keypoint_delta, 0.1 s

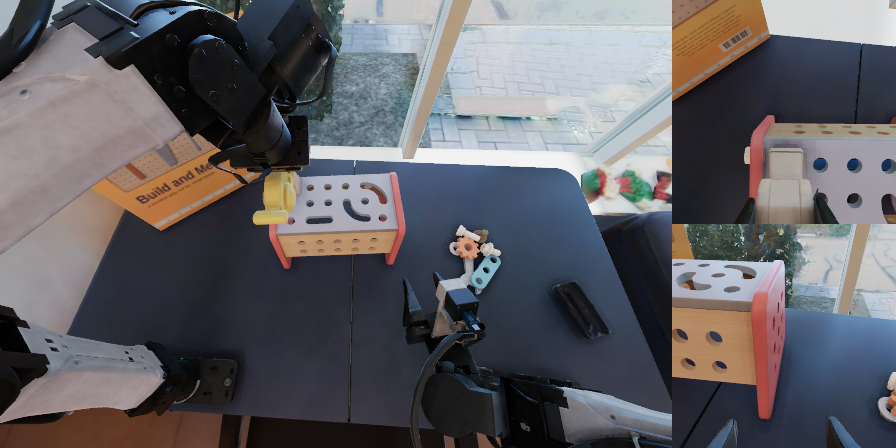R 142 441 99, -14 20 97, 99 0 14, 49. L -94 313 271, -4 88 47, 100 2 4, 30. Camera 559, -2 90 44, 100 2 0

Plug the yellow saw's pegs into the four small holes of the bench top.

R500500500495500499504500501 L503500507463505490524506490
